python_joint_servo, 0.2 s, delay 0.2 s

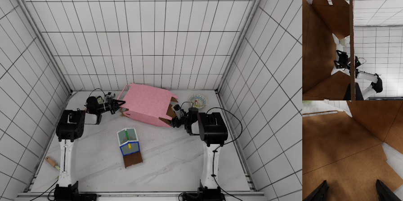R joints 0 129 58 41 -39 -23, 500 -197 16, 67 63 -39, 70 -72 4, 73. L joints -3 142 83 64 72 -95, 524 122 123, 28 -96 0, 1 0 100, 3. Camera -130 -64 898, 66 1 -75, 0 -100 -1
right.servo_j([0.001, 2.254, 1.016, 0.710, -0.674, -0.400])
right.gripper.move(0.073)
left.servo_j([-0.047, 2.476, 1.446, 1.124, 1.256, -1.663])
left.gripper.move(0.003)

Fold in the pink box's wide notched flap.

right.servo_j([0.005, 2.260, 1.006, 0.665, -0.658, -0.400])
right.gripper.move(0.074)
left.servo_j([-0.049, 2.480, 1.447, 1.126, 1.223, -1.654])
left.gripper.move(0.000)
